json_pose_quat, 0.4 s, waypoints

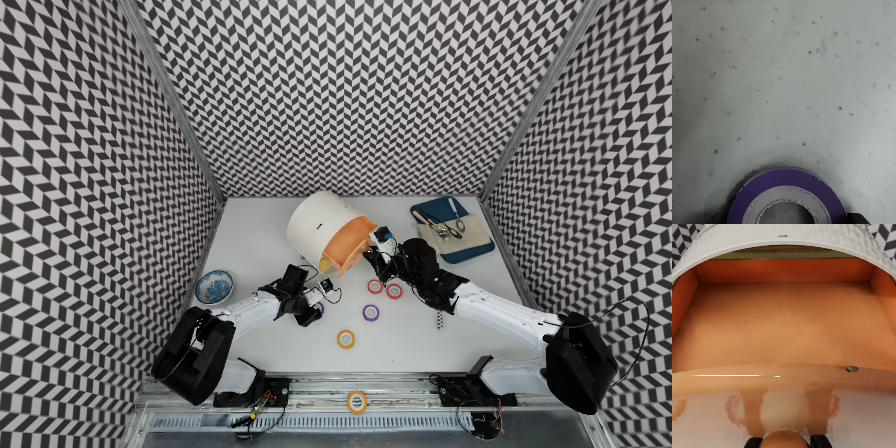R 322 -25 205, 66 64 -39, 70 -72 0, 23. L 231 145 15, 23 -40 -89, -86 -50 0, 52. Camera -115 65 882, 63 1 -78, 0 -100 -1
{"right": {"position": [0.322, -0.025, 0.205], "rotation": [0.208, -0.771, -0.313, -0.514], "gripper": 0.023}, "left": {"position": [0.231, 0.145, 0.015], "rotation": [0.121, 0.842, -0.483, 0.206], "gripper": 0.052}}

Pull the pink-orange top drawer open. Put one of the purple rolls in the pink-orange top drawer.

{"right": {"position": [0.291, -0.054, 0.213], "rotation": [0.218, -0.760, -0.320, -0.522], "gripper": 0.010}, "left": {"position": [0.230, 0.146, 0.011], "rotation": [0.120, 0.844, -0.483, 0.201], "gripper": 0.044}}
